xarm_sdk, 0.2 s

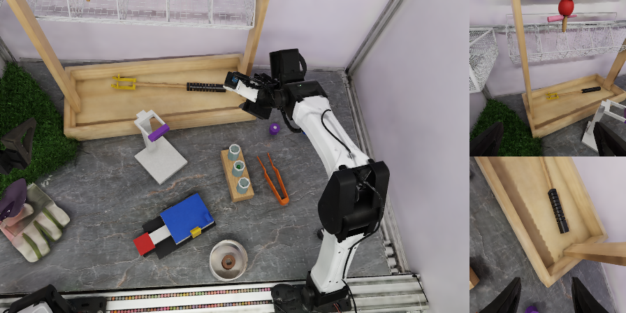R 515 -151 164, 51 41 -76, 85 -34 40, 53. L 326 333 346, 95 -25 -17, -25 -97 -1, 90. Camera 5 -6 865, 42 -13 -90, -6 -99 11
right.set_servo_cartesian([514.5, -150.7, 163.7, 152.4, -31.4, 83.7])
right.set_gripper_position(500)
left.set_servo_cartesian([326.1, 333.2, 346.1, -177.4, -80.0, -17.2])
left.set_gripper_position(844)

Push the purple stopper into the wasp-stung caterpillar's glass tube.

right.set_servo_cartesian([487.2, -195.7, 150.1, 166.1, -25.5, 67.5])
right.set_gripper_position(503)
left.set_servo_cartesian([326.2, 333.2, 345.9, -177.5, -80.0, -17.2])
left.set_gripper_position(849)
